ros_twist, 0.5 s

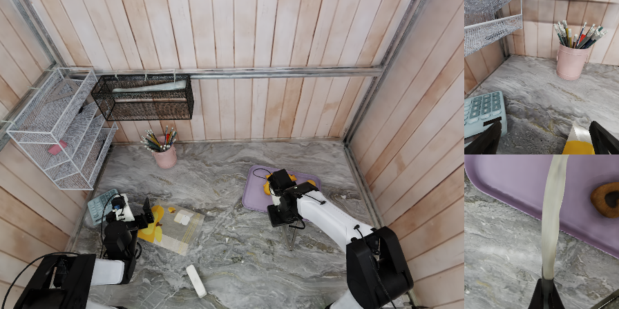R 313 -184 81, 19 5 -98, 19 -98 -2, 5. L 370 328 115, 97 14 -19, 16 -99 5, 93. Camera -61 -26 894, 64 0 -77, -2 -100 -2

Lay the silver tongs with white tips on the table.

right_twist: {linear: {x: -0.101, y: 0.043, z: -0.001}, angular: {x: 0.01, y: 0.00, z: -0.44}}
right_gripper: {position: 0.000}
left_twist: {linear: {x: 0.000, y: 0.000, z: 0.000}, angular: {x: 0.00, y: 0.00, z: 0.00}}
left_gripper: {position: 0.093}
